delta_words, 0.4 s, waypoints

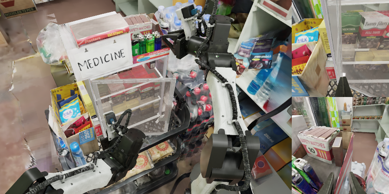R 78 439 623, -71 16 68, 70 7 71, 25. L -126 697 434, -42 27 87, 90 2 43, 0. Camera 855, 1 77 64, 100 -1 0

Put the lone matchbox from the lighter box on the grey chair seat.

R left 9 up 20 away 1 tipaway 5 ccw 2 close 1 L right 0
